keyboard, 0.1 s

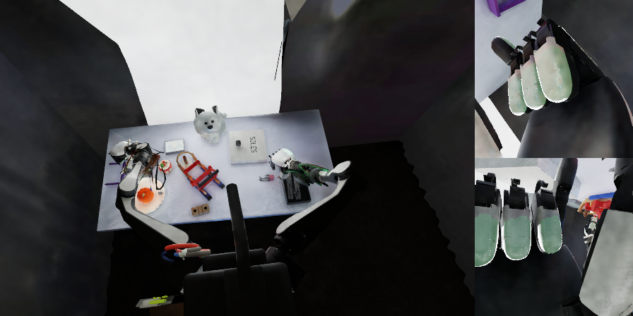R 178 1227 586, -51 82 -26, 46 1 -89, 40, tips 29 100 70, 35 37 77, 15 70 -3, 30 67 -19, 44 66 -31. L -567 1216 658, -7 100 1, -93 -7 36, 29, tips 7 -101 86, 6 -48 89, 16 -80 19, 36 -79 13, 54 -79 7. Camera 1281, -1 88 48, 100 1 0

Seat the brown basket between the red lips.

R> w1 x1 L> d1 z5
